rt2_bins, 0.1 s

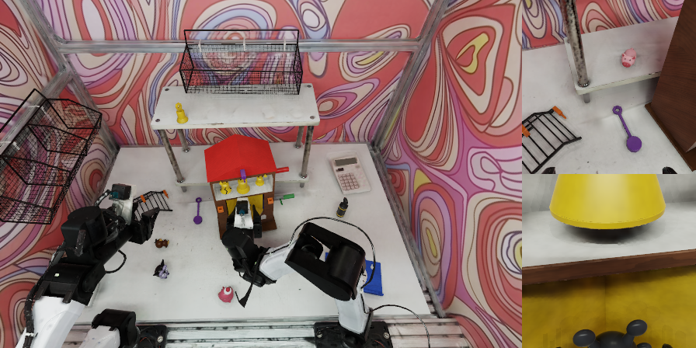R 337 -10 128, 99 2 -15, 2 -100 0, 49. L 263 246 253, 88 -24 -42, -26 -96 0, 55. Camera -123 -58 873, 63 -1 -78, -2 -100 -1

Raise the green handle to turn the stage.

0 126 128 128 128 128 128 107 128 128 128 128 128 128 89
